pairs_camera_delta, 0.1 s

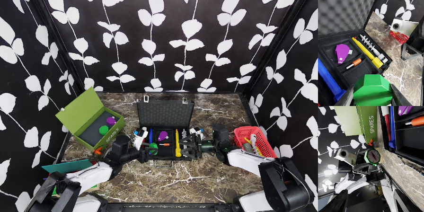R 110 194 805, -98 7 20, 18 79 59, 67. L -34 206 834, 80 -9 59, 59 23 -77, 50. Camera 893, 1 -64 -77

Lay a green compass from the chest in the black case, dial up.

R: position x=-11 y=-8 z=-6 rotation rx=-2.8 ry=-6.9 rz=+1.3 grip=+1 | L: position x=+29 y=-30 z=-27 rotation rx=+13.2 ry=+8.5 rz=-3.2 grip=-42
